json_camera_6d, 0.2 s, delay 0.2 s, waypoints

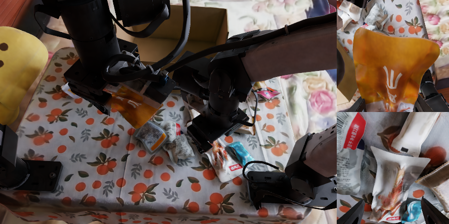R 108 65 596, 2 58 81, 80 -50 34, 80. L -94 -28 443, 4 57 82, -46 74 -49, 56. Camera 557, 0 -58 -81
{"right": {"position": [0.108, 0.065, 0.596], "rotation": [-0.606, -0.637, 0.476, 0.795, -0.504, 0.338], "gripper": 0.080}, "left": {"position": [-0.094, -0.028, 0.443], "rotation": [0.889, 0.357, -0.287, -0.457, 0.741, -0.493], "gripper": 0.056}}

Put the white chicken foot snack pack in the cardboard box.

{"right": {"position": [0.110, 0.073, 0.608], "rotation": [-0.592, -0.645, 0.483, 0.805, -0.503, 0.315], "gripper": 0.078}, "left": {"position": [-0.124, -0.068, 0.472], "rotation": [0.862, 0.422, -0.283, -0.507, 0.699, -0.503], "gripper": 0.053}}
